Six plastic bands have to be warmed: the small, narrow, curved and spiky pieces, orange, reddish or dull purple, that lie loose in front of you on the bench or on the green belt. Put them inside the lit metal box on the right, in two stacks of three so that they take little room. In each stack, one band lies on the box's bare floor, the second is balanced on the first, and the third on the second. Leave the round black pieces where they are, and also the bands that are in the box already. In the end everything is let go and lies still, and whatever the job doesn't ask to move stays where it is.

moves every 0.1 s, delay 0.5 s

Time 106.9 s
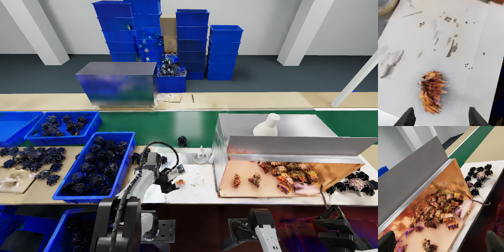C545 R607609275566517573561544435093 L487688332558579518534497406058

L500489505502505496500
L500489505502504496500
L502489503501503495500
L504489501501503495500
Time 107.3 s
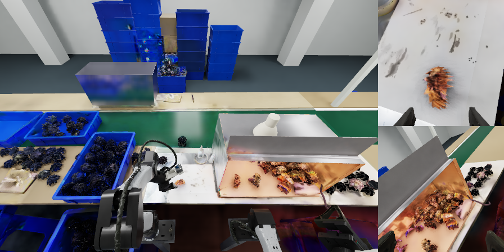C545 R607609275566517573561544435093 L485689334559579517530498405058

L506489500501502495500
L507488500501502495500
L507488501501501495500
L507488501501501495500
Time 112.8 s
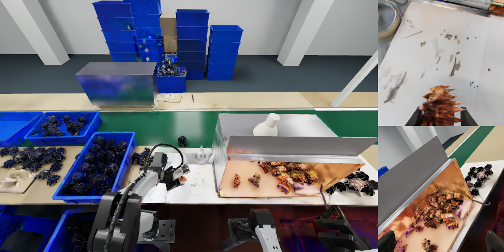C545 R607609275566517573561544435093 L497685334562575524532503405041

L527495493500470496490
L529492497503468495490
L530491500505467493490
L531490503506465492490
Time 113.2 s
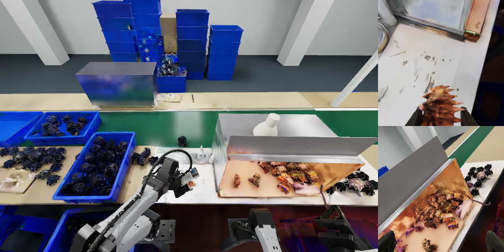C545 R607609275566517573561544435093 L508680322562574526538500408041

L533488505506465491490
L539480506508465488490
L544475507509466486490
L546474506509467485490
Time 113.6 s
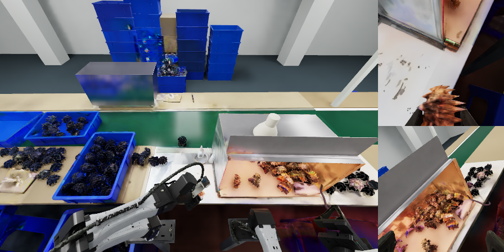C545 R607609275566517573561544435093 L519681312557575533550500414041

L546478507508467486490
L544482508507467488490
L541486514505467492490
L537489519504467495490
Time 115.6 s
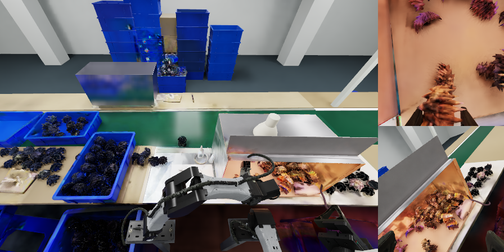C545 R607609275566517573561544435093 L567676332512576564598499482041

L509507514501501499490
L509505514
L509503513
L507502511
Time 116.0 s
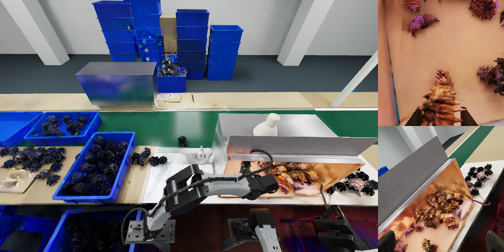C545 R607609275566517573561544435093 L567678335512578562598502478041

L506502509
L506501508
L506501508
L505501508
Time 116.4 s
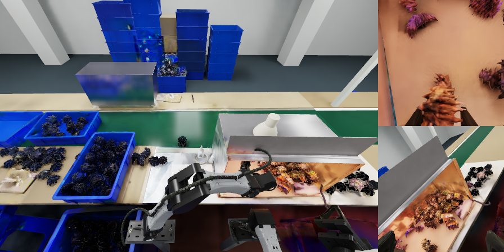C545 R607609275566517573561544435093 L568680337513579561597502477041

L504500507
L502499505
L501497503
L500497502
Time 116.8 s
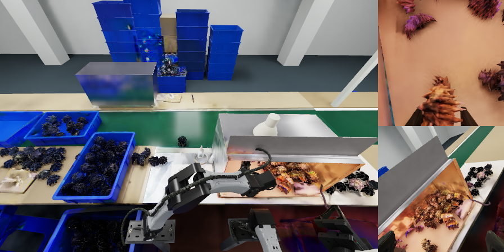C545 R607609275566517573561544435093 L568680337513579560597502476041

L499498502
L499499502
hold
hold
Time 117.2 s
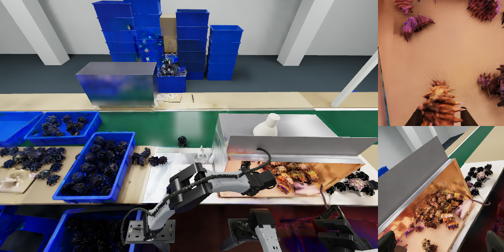C545 R607609275566517573561544435093 L569681338514578561597501477041

hold
hold
hold
L499503500
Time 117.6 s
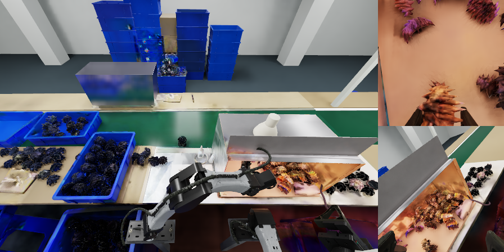C545 R607609275566517573561544435093 L570680338514578562597501477041

L500505499
L499507499
L499509499
L498509499
L497510499
L496511498
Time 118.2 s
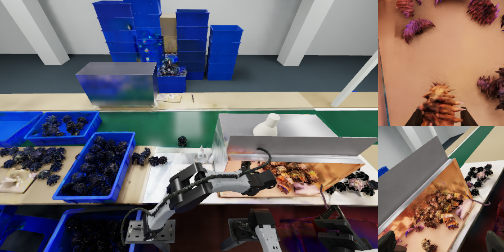C545 R607609275566517573561544435093 L570680339514577562597501477041

L495511498
L494511498499501503490
L494510498499501503490
L494510497499501503490
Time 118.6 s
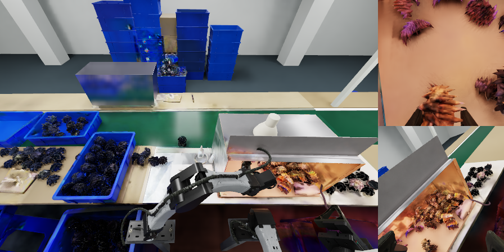C545 R607609275566517573561544435093 L571681339515577562597499477041

L494510497
L493510497
L494508498
L497504498
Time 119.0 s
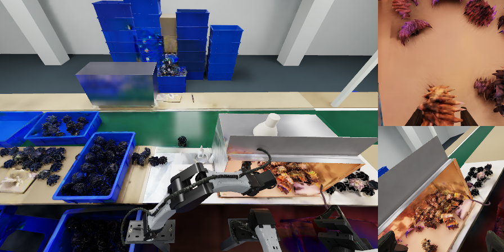C545 R607609275566517573561544435093 L571681339515577563597499477041

hold
hold
L500500499499500500524
L500500499499500500524
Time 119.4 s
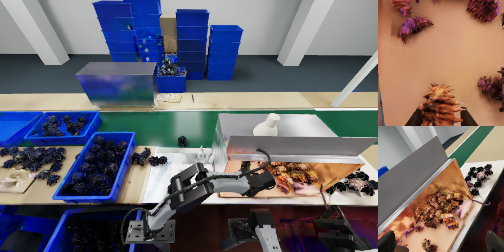C545 R607609275566517573561544435093 L569683339513577562597502477041

L501500499499500500520
L500500499
L500499499
L500500499
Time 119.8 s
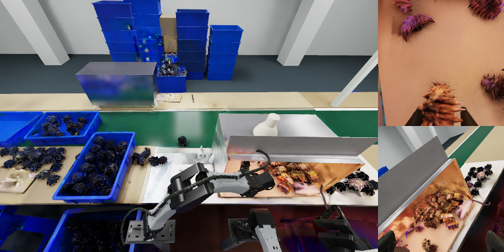C545 R607609275566517573561544435093 L569684339513577562597502477044

L500500499
L500500499
L501499499
L501499500
hold
L502498501
L502498501
L502499501
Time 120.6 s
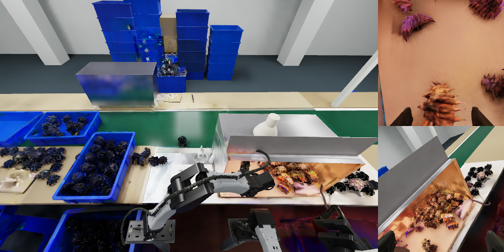C545 R607609275566517573561544435093 L569684339513578562597502476064

hold
hold
hold
hold
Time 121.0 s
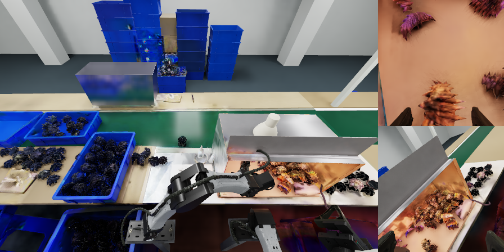C545 R607609275566517573561544435093 L569683339513578561597502476064

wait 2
L499486495
L498472490
L494469479501502499500
L491471472502504498500
L488475468503505498500
L488481472503504499500
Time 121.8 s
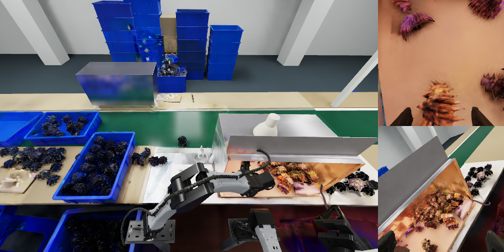C545 R607609275566517573561544435093 L569683339513578561597502476064

L489486479503503499500
L489490484504502500500
L489490486504502499500
L492487488504502498500
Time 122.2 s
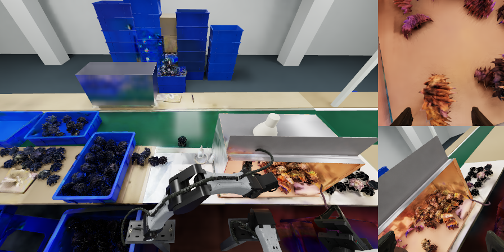C545 R607609275566517573561544435093 L569677331516578560596501472064

L493485490504501497500
L495485491505501497500
L495486494505500497500
L495487494504500497500
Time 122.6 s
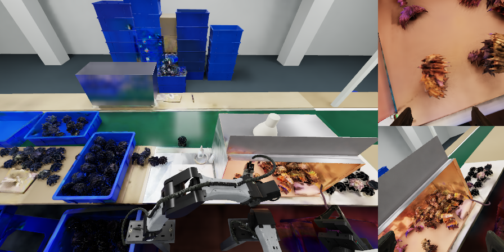C545 R607609275566517573561544435093 L567677325517578560595503469064

L495486495504500497500
L495486496504500497500
L495487497504500497500
L495487499504499498500
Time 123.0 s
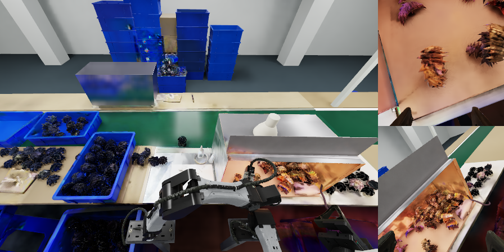C545 R607609275566517573561544435093 L567677323519578560594503467064

L494488500504499498500
L495488499503499498500
L495488499503500498500
L495489499503500498500
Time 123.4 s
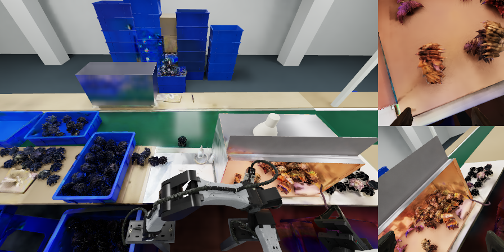C545 R607609275566517573561544435093 L567676322519578560594502466064

L496493500
L499498501
hold
L501503500
L501503500
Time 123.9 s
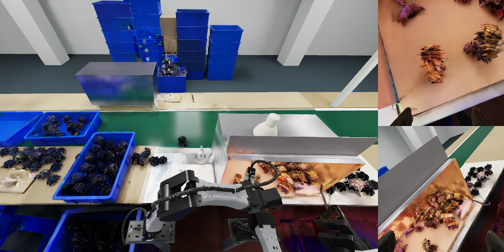C545 R607609275566517573561544435093 L566674321520576562594502467064

L501502500
L501502500
L501502500
L500502500
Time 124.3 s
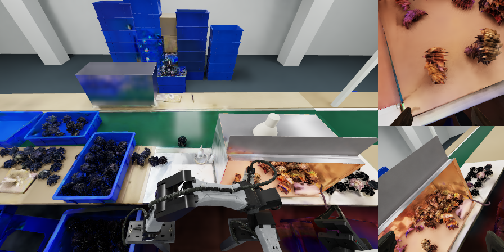C545 R607609275566517573561544435093 L566673322521575563594502467064

L500502500
L500502499
L500502499
hold
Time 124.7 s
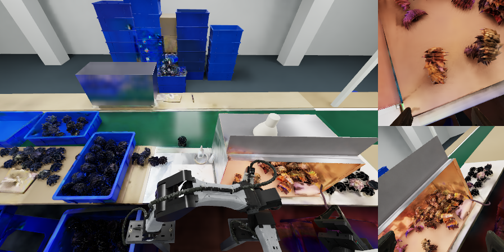C545 R607609275566517573561544435093 L566673322521575563594501467064

hold
hold
hold
hold
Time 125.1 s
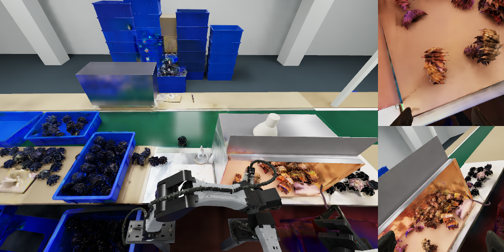C545 R607609275566517573561544435093 L566673322521575563594501467064

hold
hold
hold
hold
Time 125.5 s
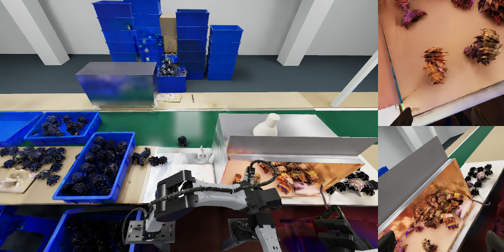C545 R607609275566517573561544435093 L566673322521575563594501467064

done
